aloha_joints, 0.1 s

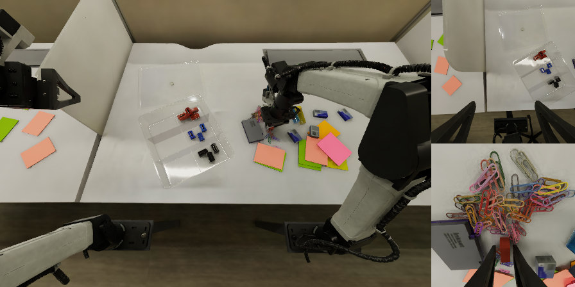R joints 17 120 88 -57 1 5, 377 -201 18, 1 -2 -100, 21 -98 2, 27. L joints 12 77 97 -84 7 12, 275 348 296, 46 -2 -89, -3 -100 1, 94. Camera 57 5 554, 41 1 -91, 1 -100 -1
[0.206, 1.344, 1.695, -1.460, 0.118, 0.204, 1.00, 0.291, 2.099, 1.528, -0.995, 0.020, 0.082, 0.28]

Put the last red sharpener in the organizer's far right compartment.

[0.206, 1.344, 1.695, -1.460, 0.118, 0.204, 1.00, 0.276, 2.120, 1.525, -1.002, 0.002, 0.102, 0.28]
